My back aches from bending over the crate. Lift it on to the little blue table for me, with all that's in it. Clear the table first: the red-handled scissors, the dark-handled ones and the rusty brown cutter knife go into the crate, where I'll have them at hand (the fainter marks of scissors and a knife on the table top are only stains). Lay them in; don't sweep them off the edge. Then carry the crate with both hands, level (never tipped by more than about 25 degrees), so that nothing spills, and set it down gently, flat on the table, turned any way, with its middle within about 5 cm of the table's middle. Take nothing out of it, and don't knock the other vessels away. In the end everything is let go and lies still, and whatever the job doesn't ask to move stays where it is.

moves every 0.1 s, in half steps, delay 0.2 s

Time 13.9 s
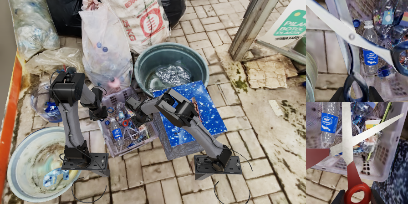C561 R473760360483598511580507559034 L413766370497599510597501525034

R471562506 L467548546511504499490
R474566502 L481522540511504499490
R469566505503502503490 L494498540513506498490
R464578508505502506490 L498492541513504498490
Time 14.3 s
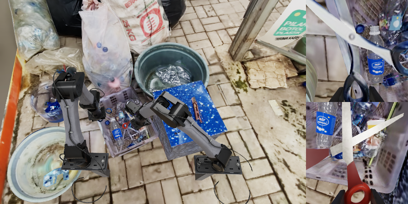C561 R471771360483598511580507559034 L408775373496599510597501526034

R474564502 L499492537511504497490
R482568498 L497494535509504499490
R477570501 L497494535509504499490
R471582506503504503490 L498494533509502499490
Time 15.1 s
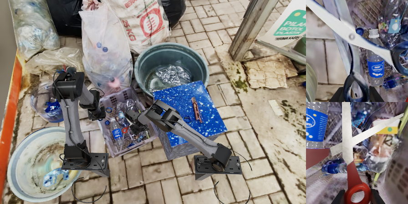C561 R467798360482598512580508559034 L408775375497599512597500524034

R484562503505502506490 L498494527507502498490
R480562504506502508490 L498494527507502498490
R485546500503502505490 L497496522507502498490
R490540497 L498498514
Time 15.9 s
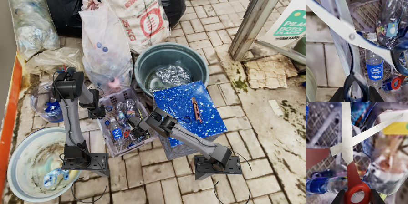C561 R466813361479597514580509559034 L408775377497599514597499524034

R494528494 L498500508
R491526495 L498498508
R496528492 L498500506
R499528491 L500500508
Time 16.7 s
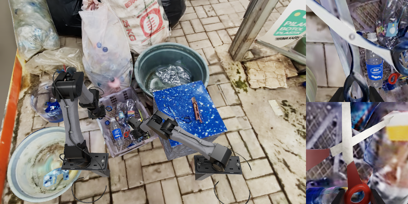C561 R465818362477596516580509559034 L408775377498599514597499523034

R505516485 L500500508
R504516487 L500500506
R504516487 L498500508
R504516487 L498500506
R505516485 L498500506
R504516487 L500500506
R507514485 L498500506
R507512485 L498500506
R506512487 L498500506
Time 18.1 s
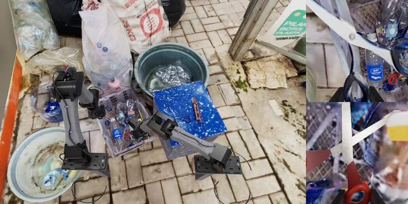C561 R465819362477596516580510559034 L408775378498599515597499523035

R506510487
R506508489
R506508489
R506508489
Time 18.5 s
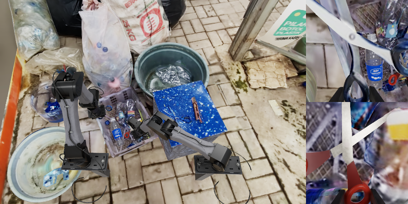C561 R465819362477596516581510558034 L408775378498599515597499524035

R506508489
R506508489
R506508489
R504506493
R503502497
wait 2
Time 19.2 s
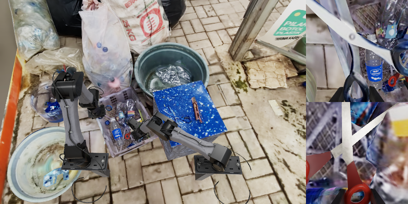C561 R465820360477596515580510559034 L407774378498599516597499523035

hold
R501502503
R501508503
R501508503500502500516
R501506503500502500516
R502502501500500500514
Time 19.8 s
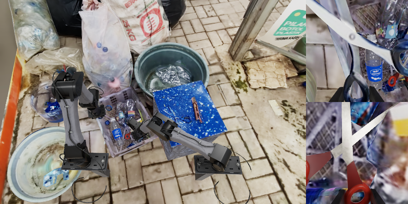C561 R465821360477596515581510558034 L407774378498599516597499523035

hold
hold
hold
R501472504
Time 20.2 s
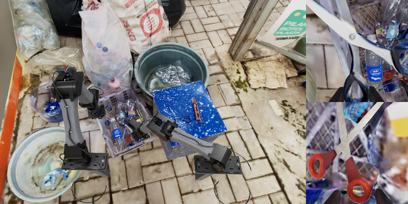C561 R465821360477596515581510558048 L407774378498599516597499523035

R501442504499500497500
R500412506
R475374526504500501500
R456352539506498506500
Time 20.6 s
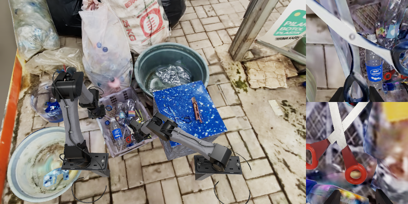C561 R471822356483598511582507557048 L407775378498599516597499523035

R457378537506498508500
R476388528505500506500
R497396516502502501500
R507388511503504499500
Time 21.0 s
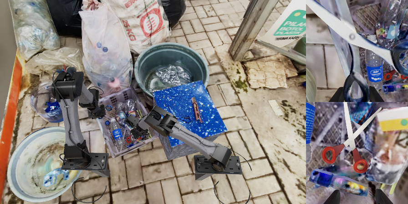C561 R466807359481597513581508557048 L407775378498599516597499523035

R492398518504504501500
R485388527507506504500
R492384527507508504500
R505376516506508502500
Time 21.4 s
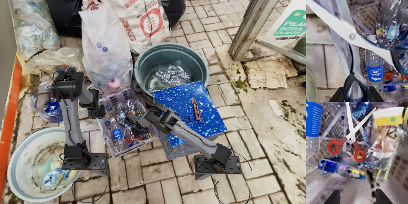C561 R468796358483598512582508557048 L407775378498599516597499523035

R500394519506508502500
R499392523507508504500
R506390521508510502500
R517382514504510499500
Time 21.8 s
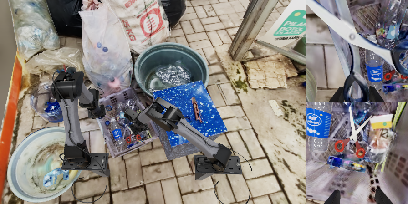C561 R467783359482597513583508555048 L407775378498599516597499523035

R509396519506510502500
R508392521508510502500
R515392517506510502500
R525384514504510499500
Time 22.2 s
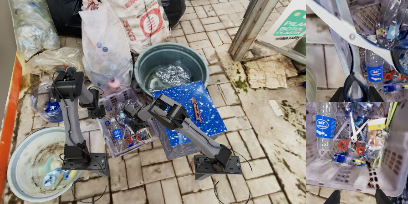C561 R468771359482597514584508553048 L407775378498599516597499523035

R517398518504510499500
R517394520506510502500 L510504503
R524394516504510499500 L521508507
R531384514504512499500 L529512509
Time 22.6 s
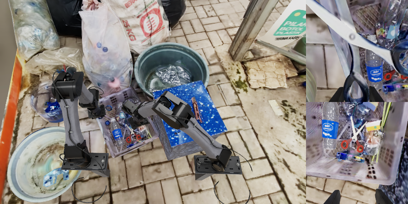C561 R469760359483597515585507551048 L407775378498599516597499523034

R525400514504510499500 L525510506
R529398515506510500500 L539514508498496499490
R536400511504510499500 L547518511496494499490
R545390510503512497500 L557522514496494499490
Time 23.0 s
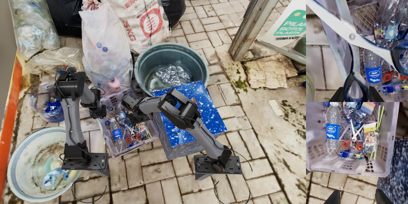C561 R470747359483597516587507549048 L410777379498599515597498522034

R538402512504510499500 L545516504496494501490
R542402513504510499500 L545518497494492500490
R550404509504512499500 L547520496491492501490
R559396506503512497500 L554526500491492501490
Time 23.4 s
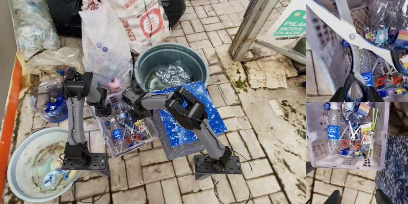C561 R473737360484597517588507547048 L417779384499599517598497522034

R550410507505510497500 L544520493491492501490
R556412507504510499505 L541522490491492503490
R566416504505512497505 L539526489489490503490
R579408504505514497500 L548532494489490503490
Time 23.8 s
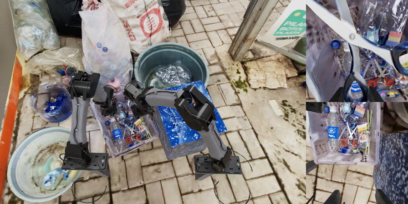C561 R478725360485597518590506544050 L425783386501599516597495522034

R563420505504512499500 L539524489490492505490
R572426506506512500500 L534526485490492505490
R584436501505514497500 L530532484488492505490
R599436500504518495500 L533540489488492505490
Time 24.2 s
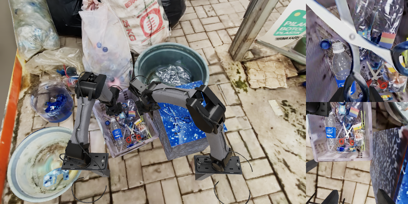C561 R485715360485597519592506539053 L432787389502599515597495523034

R579440504505514497500 L526530485490492505490
R580450504507514498500 L522528482490494505490
R590462499507514498500 L519528481490494505490
R608466496506516495500 L519534485492494506490
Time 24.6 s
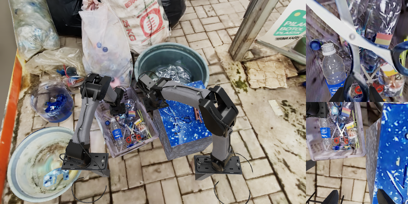C561 R494709360488597520594505534053 L437792390502599513597495524034

R585464502507514498500 L514528481492494506490
R581468502509512499500 L513528479492494506490
R586480500509510499500 L512530481492496506490
R603486499507510498500 L513534485494496506490
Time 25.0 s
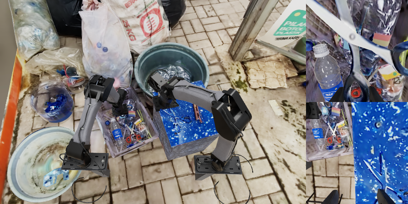C561 R507706360491597521597503526053 L440797391502599512597495525034

R580480506509506499500 L510528482494496506490
R575478507510504501500 L508528480494496506490
R579484504511502499500 L506532481494496506490
R596488501511504499500 L507538485494496506490
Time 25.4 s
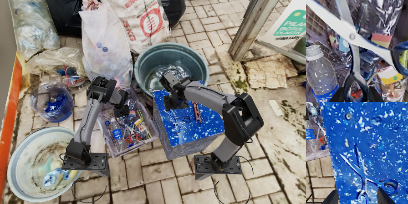C561 R520706359494598521598502519053 L441801391502599512597495526034

R574484504510502501500 L505530483494496506490
R570488505512502502500 L503530482494496506490
R572494504512500502500 L503530482496496507490
R587500502510502501500 L505536485496496507490
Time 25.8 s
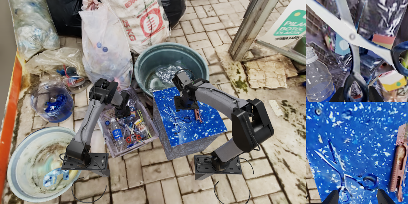C561 R532707359497598521599500514053 L442806391502599511596495526034

R563494505511500504500 L502530480496498507490
R550510509513500504500 L502532482496498507490
R544530507513502504500 L500536485496496507490
R546540506513504504500 L503538490498496506490
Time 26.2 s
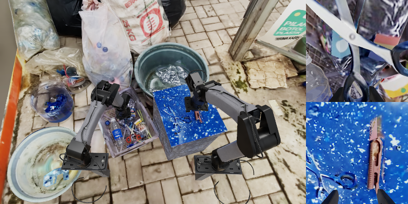C561 R545709358500598521600498509053 L442811390502599511596495526034

R536538513513504504500 L500542487498496508490
R517532520517500505500 L499542483496498507490
R505528523517498505500 L500538487498498508490
R503524518513498504500 L500526487498498508490
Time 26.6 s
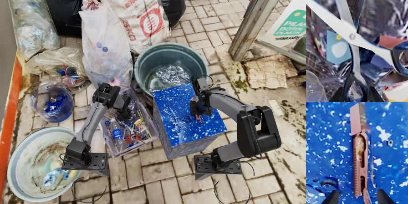C561 R552717356502598521600497504053 L443817391502599511596495526034

R503522516511498504500 L498514485498498508490
R504520514510498503500 L498506485496498507490
R505520510508496502500 L497508482496498507490
R506520508508496502500 L497506482496498507490
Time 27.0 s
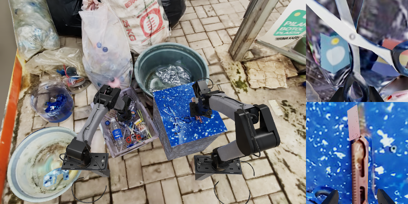C561 R552721358501597524600498504053 L443821391502599511596495526034

R506518508508496502500 L497506482496498507490
R506518506508498502500 L497506482496498507490
R504518508507498504500 L497506482496498507490
R505512506507498504500 L498506480496498507490
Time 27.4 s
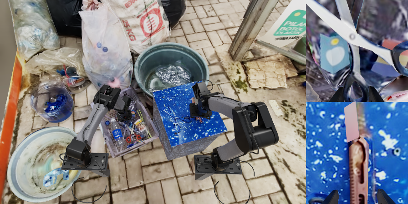C561 R553725358501597524600497504053 L443821391502599511596495526034

R505508504506496502500 L498506480496498507490
R504508499 L497506482496498507490
R504508499 L497506482496498507490
R505508497 L497506482496498505490
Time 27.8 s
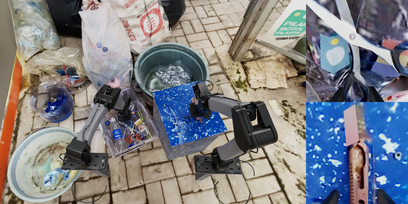C561 R553725359501597526600498504053 L443821391502599511596495526034

R505508497 L497506482496498505490
R505508497 L497506482496498505490
R505508497 L497506482496498505490
R505508497 L497506482496498505490
R505508497 L497506482496498505490
R506508495 L497506482494498505490
R506508495 L497506482495498503490
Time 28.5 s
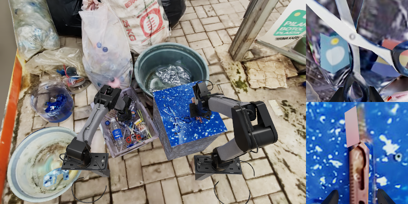C561 R552725359501596527600498505053 L443821391500599512596497527034

R506508494 L497506484
R506508494 L495506484
R506508494 L495506484
R506508494 L495506484495500503490
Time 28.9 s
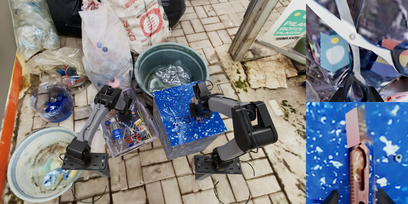C561 R552725359500596527600498505053 L443821391500599512596497528034

R506508494 L495506484
R506508494 L495506484495500503490
R506508494 L495506484495500503490
R506508494 L495506484495500503490
R506508494 L495506484
R506508494 L494506486
R506508494 L494506486
R506508494 L496504486
R506508494 L496504486
R506508494501500503460 L496504486496502501516
R506508494501500503460 L496504486494500500516
R505508491499500502467 L496504486494500500514
R505508491499500502479 L499504491
